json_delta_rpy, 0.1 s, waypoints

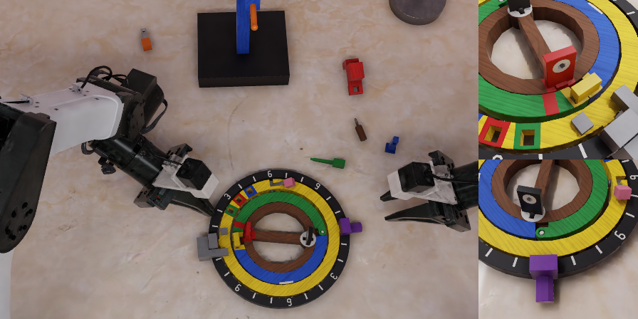R 246 -221 69, -7 78 -62, 99 10 1, 28. L 256 49 30, -42 -73 -53, -87 50 1, 0. Camera -6 -1 845, 39 0 -92, 0 -100 0

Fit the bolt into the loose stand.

{"right": {"position": {"x": -7.3, "y": -2.2, "z": 4.2}, "rotation": {"roll": -1.4, "pitch": 0.8, "yaw": 1.4}, "grip": 0.30}, "left": {"position": {"x": 5.2, "y": 6.8, "z": 19.7}, "rotation": {"roll": -1.8, "pitch": 0.7, "yaw": 0.3}}}
